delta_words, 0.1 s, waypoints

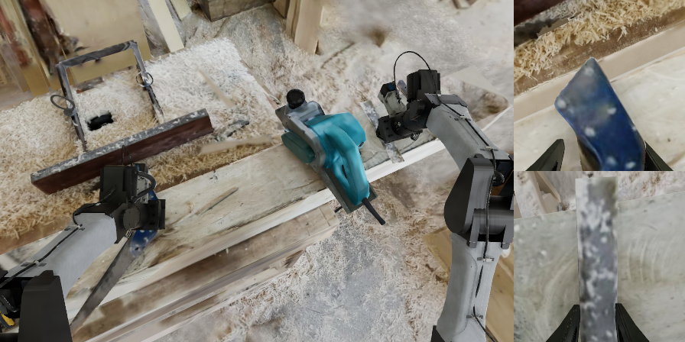R 356 792 522, -11 92 37, 96 0 28, 35. L -268 789 284, -2 92 38, 100 2 0, 69. Camera 806, 0 89 45, 100 0 0

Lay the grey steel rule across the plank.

R up 11 away 1 close 35 L right 0 tipaway 0 open 21
